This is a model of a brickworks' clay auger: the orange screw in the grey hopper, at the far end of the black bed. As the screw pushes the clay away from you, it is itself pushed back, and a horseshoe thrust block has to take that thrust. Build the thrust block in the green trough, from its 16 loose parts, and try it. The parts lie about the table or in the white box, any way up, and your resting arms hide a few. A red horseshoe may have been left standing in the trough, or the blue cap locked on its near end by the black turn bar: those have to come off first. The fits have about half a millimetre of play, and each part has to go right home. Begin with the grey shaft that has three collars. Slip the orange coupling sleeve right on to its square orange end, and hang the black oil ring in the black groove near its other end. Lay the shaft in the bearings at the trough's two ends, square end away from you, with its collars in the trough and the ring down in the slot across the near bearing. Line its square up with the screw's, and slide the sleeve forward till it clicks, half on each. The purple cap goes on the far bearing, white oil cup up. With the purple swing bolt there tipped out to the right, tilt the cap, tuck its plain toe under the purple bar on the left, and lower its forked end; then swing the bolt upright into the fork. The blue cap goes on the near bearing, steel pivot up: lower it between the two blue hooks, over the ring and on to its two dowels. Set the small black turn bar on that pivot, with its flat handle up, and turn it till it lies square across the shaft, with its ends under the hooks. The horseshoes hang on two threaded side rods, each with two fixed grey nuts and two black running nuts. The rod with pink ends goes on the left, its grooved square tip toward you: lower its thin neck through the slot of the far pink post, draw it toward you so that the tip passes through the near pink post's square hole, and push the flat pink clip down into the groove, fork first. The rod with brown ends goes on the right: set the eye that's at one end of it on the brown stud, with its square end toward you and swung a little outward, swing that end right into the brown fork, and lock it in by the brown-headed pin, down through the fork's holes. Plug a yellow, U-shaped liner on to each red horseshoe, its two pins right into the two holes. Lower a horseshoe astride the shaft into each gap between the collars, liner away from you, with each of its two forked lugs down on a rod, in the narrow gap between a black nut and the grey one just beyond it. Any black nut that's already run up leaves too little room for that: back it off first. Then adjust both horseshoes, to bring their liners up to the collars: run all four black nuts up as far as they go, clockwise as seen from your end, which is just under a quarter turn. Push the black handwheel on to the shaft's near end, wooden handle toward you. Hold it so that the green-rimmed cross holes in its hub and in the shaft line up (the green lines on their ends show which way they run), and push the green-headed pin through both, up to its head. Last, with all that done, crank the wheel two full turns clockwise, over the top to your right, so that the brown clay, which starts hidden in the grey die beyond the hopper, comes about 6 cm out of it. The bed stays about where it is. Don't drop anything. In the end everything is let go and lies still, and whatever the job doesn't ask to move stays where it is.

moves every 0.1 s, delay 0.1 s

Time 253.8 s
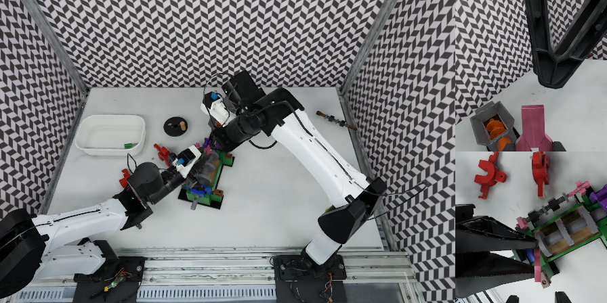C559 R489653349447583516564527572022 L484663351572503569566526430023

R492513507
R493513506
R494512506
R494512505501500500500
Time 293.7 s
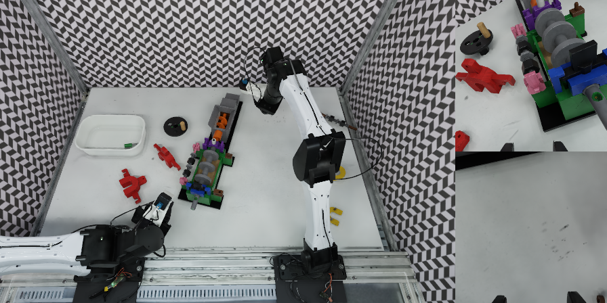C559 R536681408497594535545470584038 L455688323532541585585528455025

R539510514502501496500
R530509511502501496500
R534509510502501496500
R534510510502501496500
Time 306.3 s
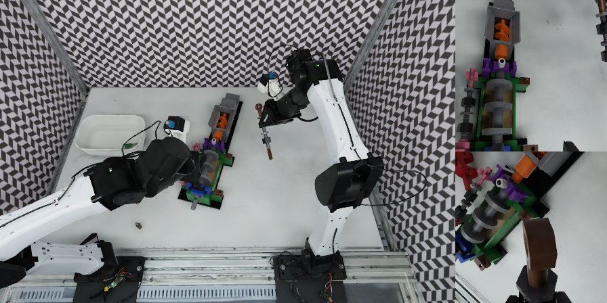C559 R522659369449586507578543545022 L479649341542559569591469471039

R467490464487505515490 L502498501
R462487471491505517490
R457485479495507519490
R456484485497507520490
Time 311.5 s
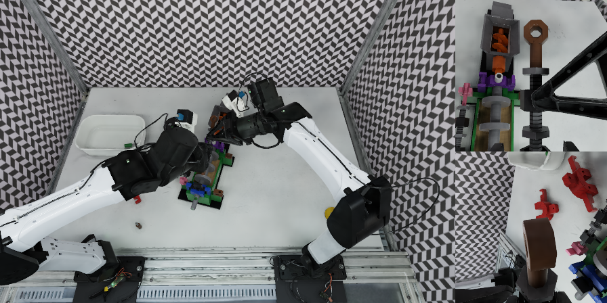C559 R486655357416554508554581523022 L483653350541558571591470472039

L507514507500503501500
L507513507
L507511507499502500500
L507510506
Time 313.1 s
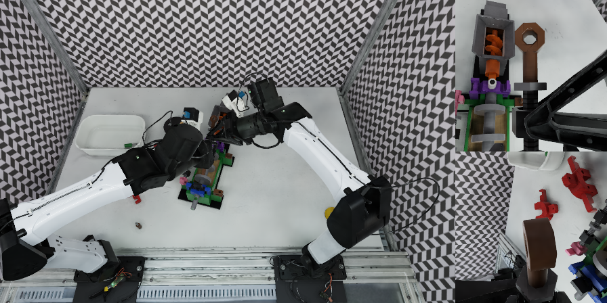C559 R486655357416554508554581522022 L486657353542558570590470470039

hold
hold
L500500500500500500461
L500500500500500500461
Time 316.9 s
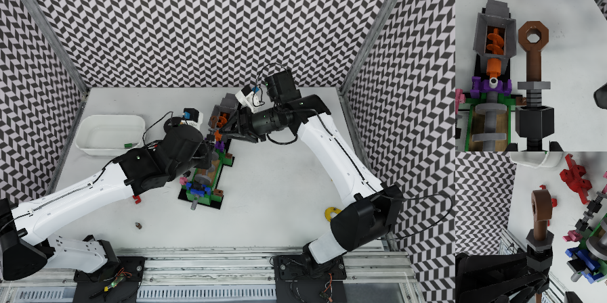C559 R496649355416554507554581522034 L486657353542558570591470471020

hold
R500502501
R499502501
R500502501
R500502501
R499502501
R500502501
R500502501
hold
hold
R500502501
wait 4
R506514504506496499490 L505511499497497505490
R513527506512493498490 L510522499493494509490
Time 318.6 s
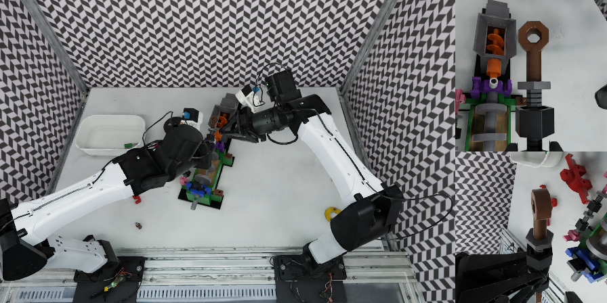C559 R497650356416554507554580525028 L486656353541558570591470472020

R513529506511492498495 L511524499493494510490
R514532505513490498500 L511538498490494514490
R513529505516487499500 L508544498488493516490
R512528504513488499500 L507537498489494514490
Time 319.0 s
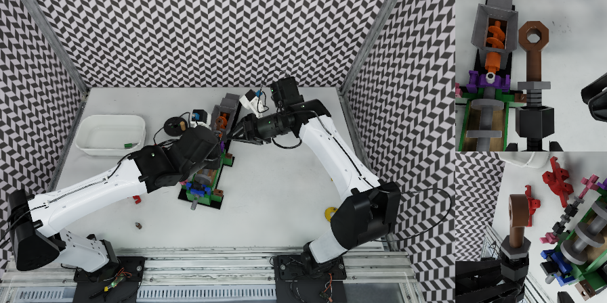C559 R502660358418556507555575537025 L492663353532566568595476479020

R514531504515487498500 L508540497488493516490
R516532503518485499500 L508543496486492518490
R519536502520484499500 L510550496485491519490
R520537503520484498500 L508559494484491521490
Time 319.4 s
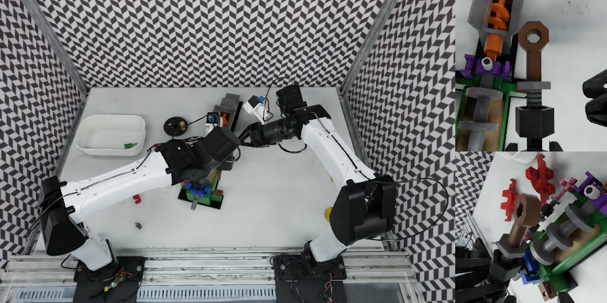C559 R508669360419558507552568552025 L497669354523574563597482486020

R513527501516486499500 L499552492487493518490
R510522500515487500500 L496547492490495516490
R509520499514488500500 L494540493492496513490
R509521498512489500500 L497537495493496512490
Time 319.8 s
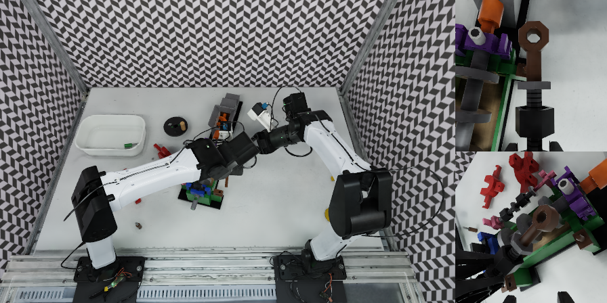C559 R513677362419559507547556568025 L500681353511582556599492493020

R508520498509491500500 L498536496494497511490
R507516498508491501500 L496534495494498510490
R506513497508492501500 L494530495495499509490
R505510496507493501500 L493527496496500507490
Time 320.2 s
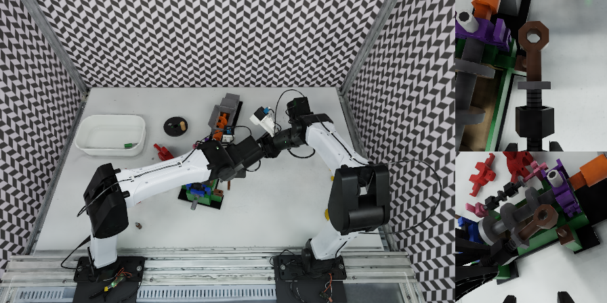C559 R516682364420559508543548577025 L501687354507584554600495495020

R504509495505494501500 L493528496496500507490
R504509495504494501500 L493531495495500507490
R504510496503494501500 L492532495495500507490
R504510495503495501500 L492533495495501507490
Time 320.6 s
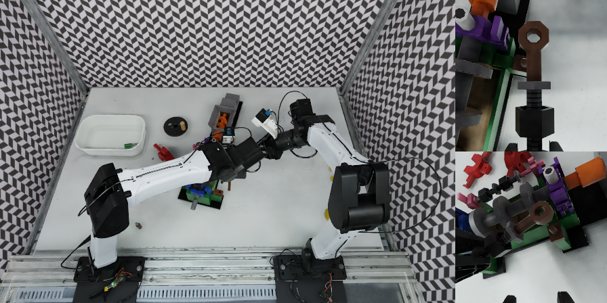C559 R518684364420560509539540583025 L501689354507584554600494495020

R502508494501496502500 L492532495494501508490
R500505493499497502500 L493527494495501508490
R499503493498498502500 L493524494495501507490
R498503493497498502500 L493524494495501507490
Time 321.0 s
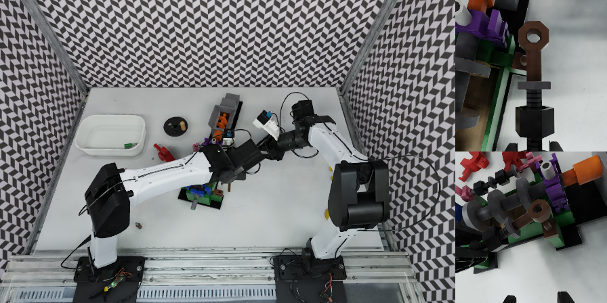C559 R519685364420560509537537585025 L501690354507584554600494495020

R498503493497499502500 L492524494495501507490
R498503493496499502500 L492524493494501508490
R498503493496500502500 L492522494495501507490
R499502495497500502500 L494516495496501506490
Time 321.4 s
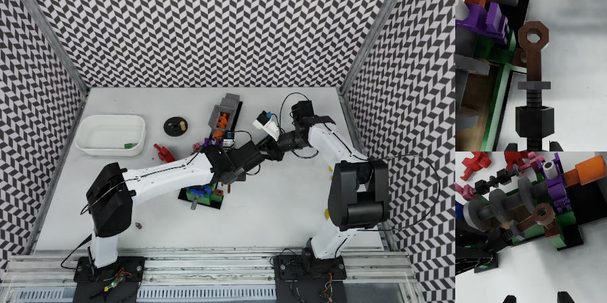C559 R519686364420559508536538585025 L501694353505585552600498495020

R499502496 L495507496497500504490
L497501499
hold
L501497501
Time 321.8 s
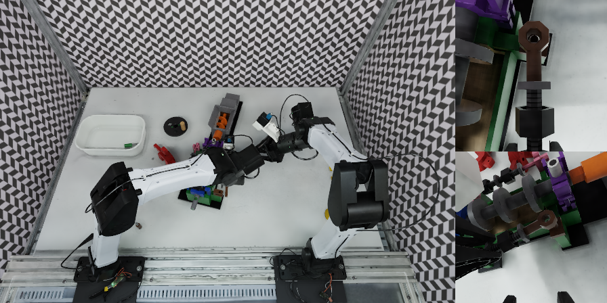C559 R519686363419558507535540584025 L499697352501587549600502495020

L502496502
L503496502
L503496502
L501498502
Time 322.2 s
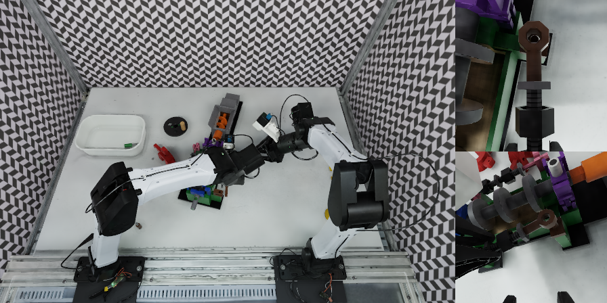C559 R519686363419558506536540584025 L499696352502587549600501495020

L500500501
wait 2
L499503501
L499506503
L499505503
L500505501
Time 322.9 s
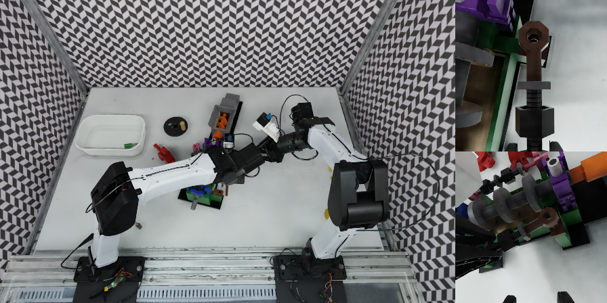C559 R519686363419558506536541584025 L499696353502587550600501495020

L500505500
L500504499
L500504499
L500504499
L499504499
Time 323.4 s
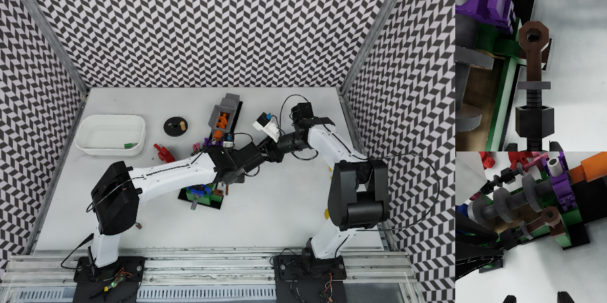C559 R519686363419558506536541584025 L499697353502587550600500495020

L499504498
L499502499
hold
hold
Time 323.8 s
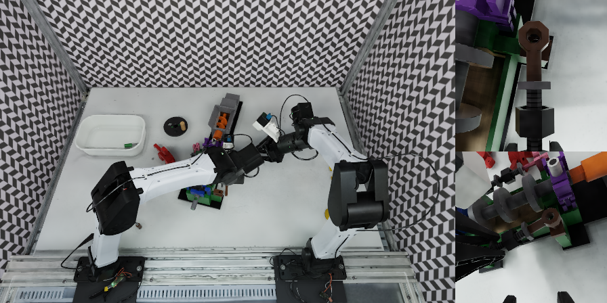C559 R519686363419558506536541584025 L499698353502587550600501495020

hold
L501500499
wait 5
L500503500
L500506500
L500508500
L500509500
L501510500
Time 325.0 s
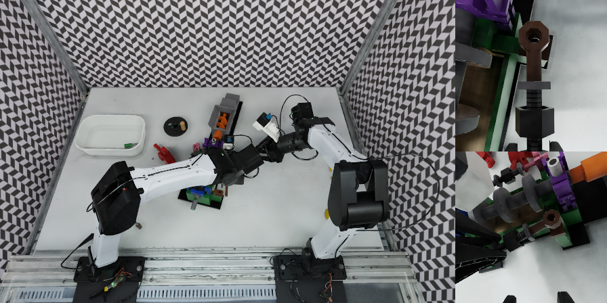C559 R519686363419558506536541584025 L499699353502587550600501495020

L500500500
L500500500
hold
hold
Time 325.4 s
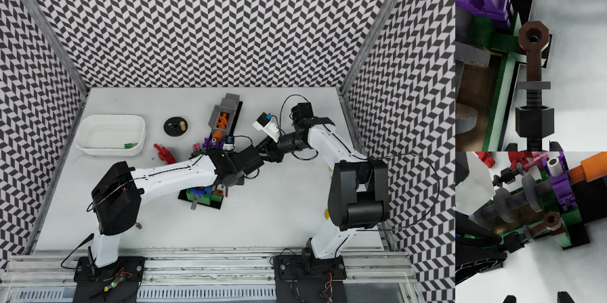C559 R519686363419558506536541584025 L499699353502587550600501495020

hold
L499496501
L499493501
L499490501
L500490501
L500489502
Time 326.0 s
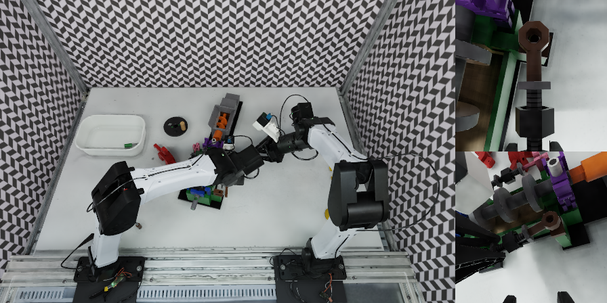C559 R519686363419558506536541584025 L499698352501587549600502495020

L500488502
L501489502
L501491502
L500493502
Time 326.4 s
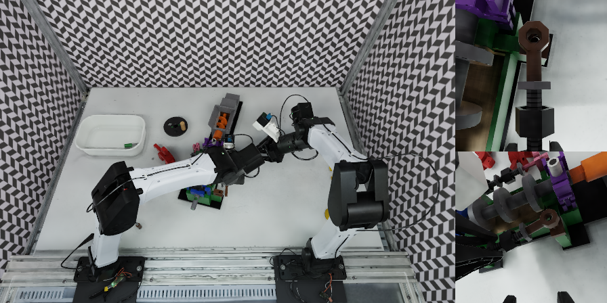C559 R519686363419558506536541584025 L499697352501587549600502495020

L501493502
L501493502
L501493502
L500495501
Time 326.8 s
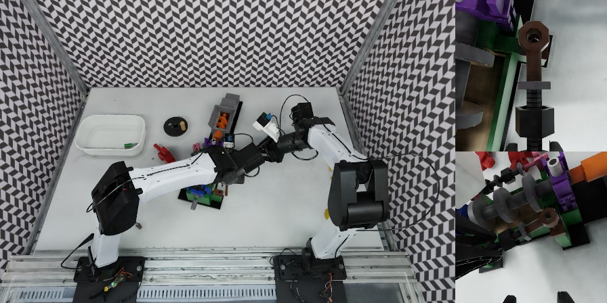C559 R519686363419558506536541584025 L499696353501587549600501495020

L500497501
L500497500
L500497500
L500497500
L500498500
L500498500
L500498500
L500498500
L500498500
L500498500
L500498500
L500498500
L500498500
L500498500
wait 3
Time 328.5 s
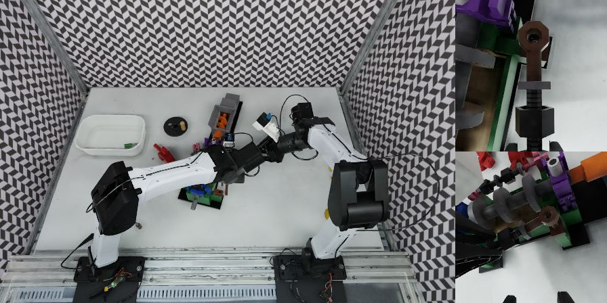C559 R519686363419558506536541584025 L499696353501587549600501495020

hold
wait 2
L500504500
L500507500
L500510500
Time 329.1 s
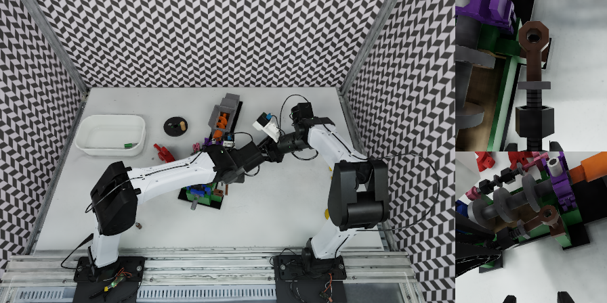C559 R519686363419558506536541584025 L499695353502587550600501495020

L500511500
L500511500
L500512500
L499514500
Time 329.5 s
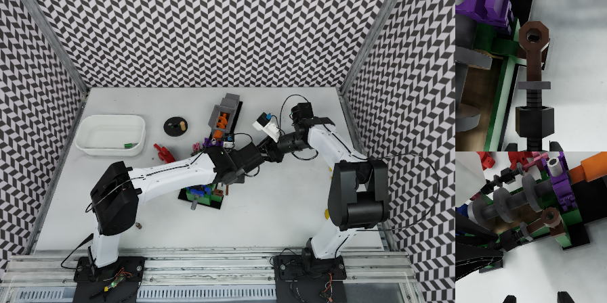C559 R519686363419558506536541584025 L500697353503587550600500495020

L498515499
L499514500
L499514500
L499513500
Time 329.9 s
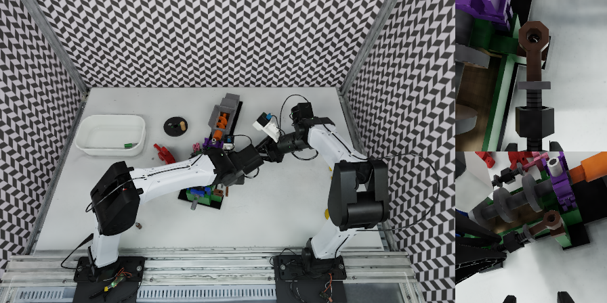C559 R519686363419558506536541584025 L499698353503586550600500495020

L499512500
L499512500
L499512500
L499512500
L499512500
L499512500
L499512500
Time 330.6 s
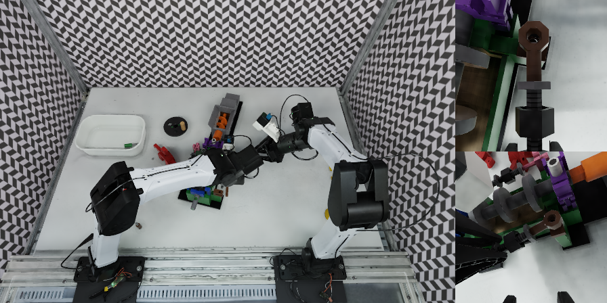C559 R519686363419558506536541584025 L499699353503586550600500495020

L499512500
L499512500
L499512499
L498512498
L498512497
L498512497
L497512497
L497511497
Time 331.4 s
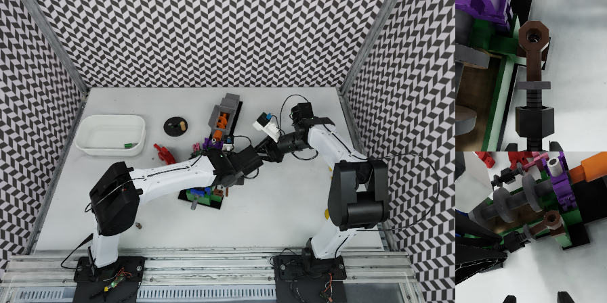C559 R519686363419558506536541584025 L499699353503586551600499495020

L497511497
L497511497498500503490
L497511497498500503490
L498510497
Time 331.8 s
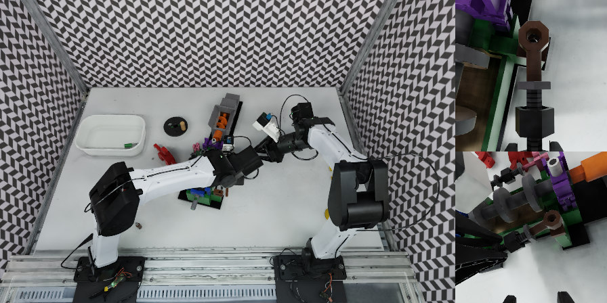C559 R519686363419558506536541584025 L499699353503586551600500495020

L498510497
L498510497
L498510497
L498510497
L498510497
L498509497
L498507498
L500498500
L500497499
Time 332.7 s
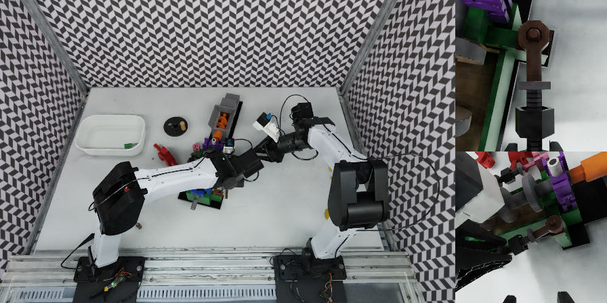C559 R519686363419558506536541584025 L499702352501586551600501495020

L500497499
L500497499
L500497499
L500497499
L500497499
L500497500
L499497500
L499497500
L499497500
L499497500
R507485512506504502500 L500497500
R514471524513509505500 L500497500
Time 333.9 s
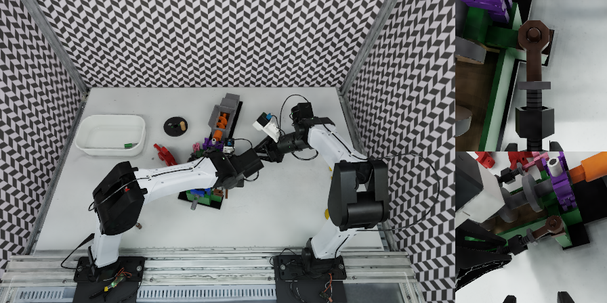C559 R519686363419558507536541584025 L499702352501587550600501495020

R521458532518513507500 L500498500
R522450535522514510500 L500498500
R522448530521514513500 L500498500
R522449526520513515500 L500498500
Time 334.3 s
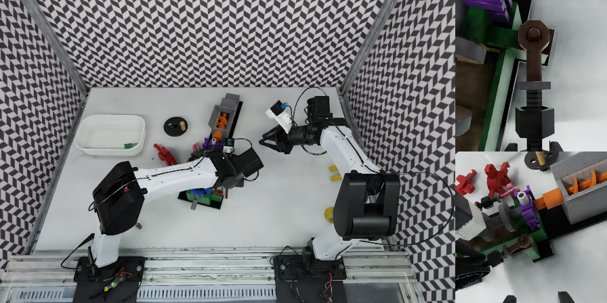C559 R529672373419548534550525583025 L499702352502587550600501495020

R523454517517512518500 L500498500
R523457511516512521500 L500498500
R515480499507508523500
R507499492501504525500
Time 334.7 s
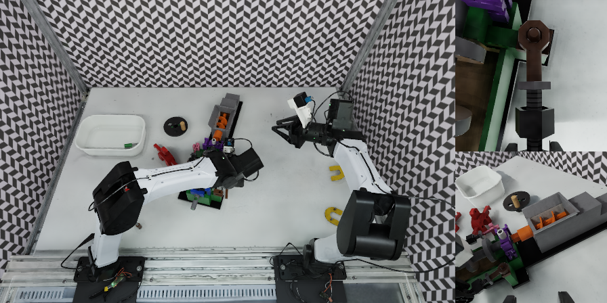C559 R537665375420532551559526577025 L499702352502587550600501495020

R496513486495499523500
R491519483492497520500
R490511486495495515500
R487512485494494513500
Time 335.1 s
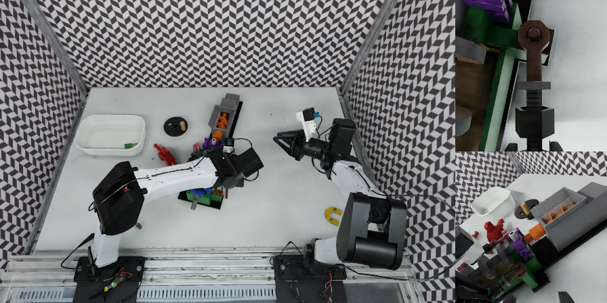C559 R536674369415521549553547571025 L499702352502587550600501495020

R484516482492493512500
R484521481490493511500
R481524478488492511500
R479523476488491510500
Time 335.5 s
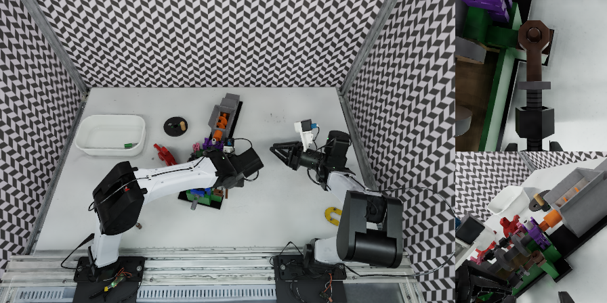C559 R532682362411517543544563564025 L499702352502587550600501495020

R480520477489491509500
R479519475488491509500
R478519473487490509500
R479518474488491508500
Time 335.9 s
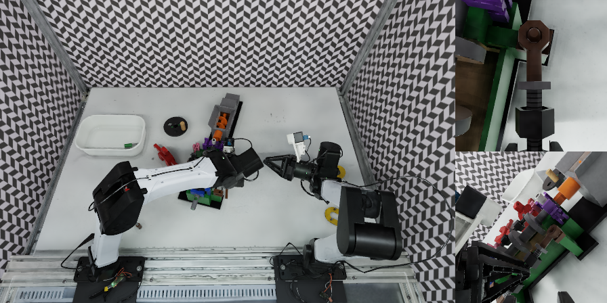C559 R526690354407516534534576556025 L499702352502587550600501495020

R479517472487490508500
R478516470487489507500
R480513472489490506500
R480512470488489506500
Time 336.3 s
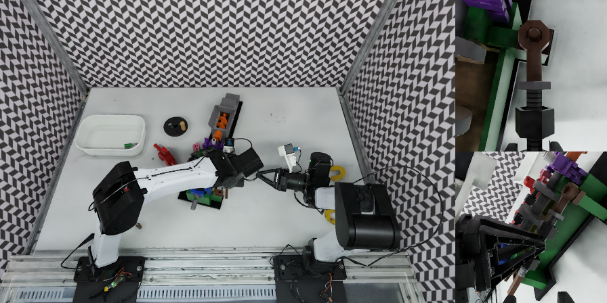C559 R521696345404515525526585546025 L499702352502587550600501495020

R481511470488489506500
R481510471488489506500
R486505480492491504500
R489503484494492504500
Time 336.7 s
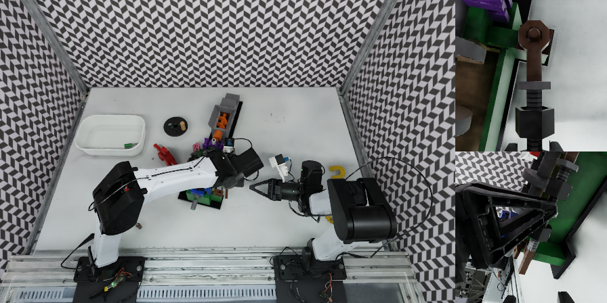C559 R516700337402515515519592535025 L499702352502587550600501495020

R490502486496493503500
R490505483495492503500
R492504486496494502500
R493503488497494502500
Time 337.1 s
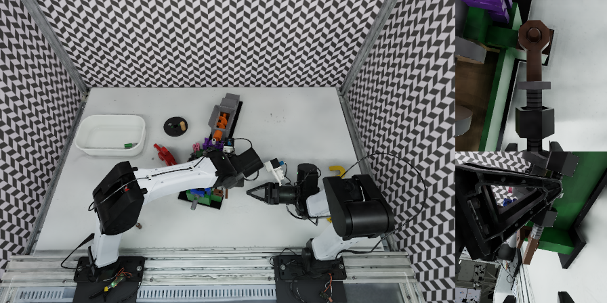C559 R514701333401514510516594530025 L499702352502587550600501495020

R494503489497495502500
R493503488497494502500
R493504487496494502500
R493503488497494502500
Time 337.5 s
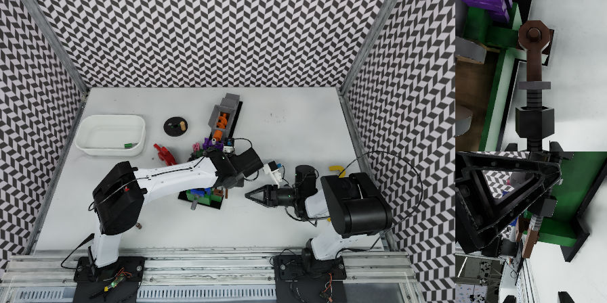C559 R513702331401514507515595527025 L499702352502587550600501495020

R494504488497494502500
R495503490498495502500
R496501492499496502500
R497500494500496502500
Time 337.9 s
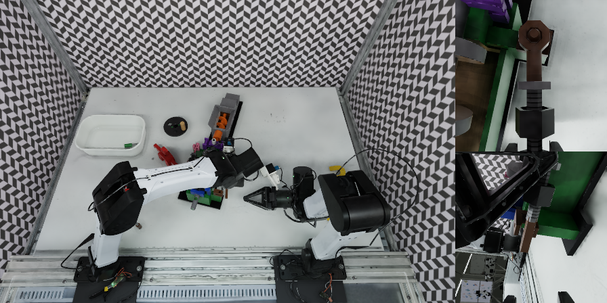C559 R512703330401514505515596524025 L499702352502587550600501495020

R497499495501496502500
R497499495501497502500
R497500495501497502500
R498500496501497502500
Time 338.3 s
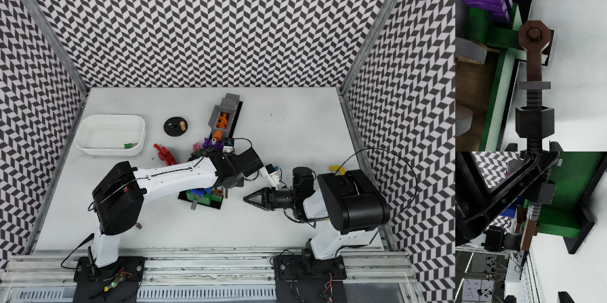C559 R511703329401513503513596524025 L499702352502587550600501495020

R499499498
hold
hold
hold
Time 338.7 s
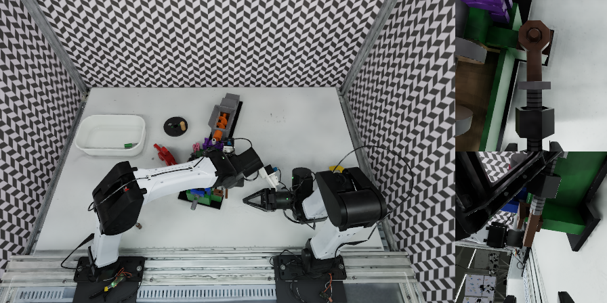C559 R511703328401512502512596525025 L499702352502587550600501495020

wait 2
L498498501500502499490
L497495502500505498490
L497495502500506498490
L496500502499507498490
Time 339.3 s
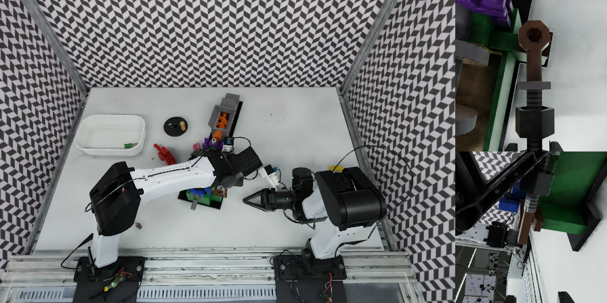C559 R511703328401512502512596525025 L498698352503586551600500492020

L498507503499509499490
L499511503499510499490
L504510503499512498490
L507510503500512497490
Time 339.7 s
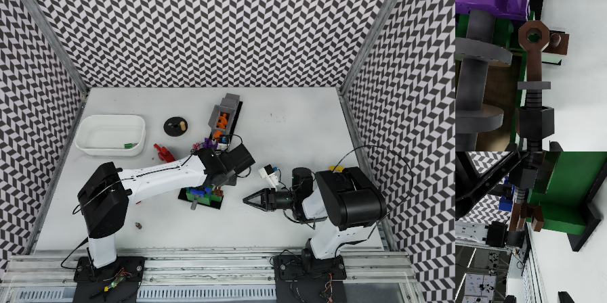C559 R511703328401512502512596526025 L493698352504587550599503486020

L508509503500513496490
L509512503500512497490
L509515503500512498490
L511515503500509497490
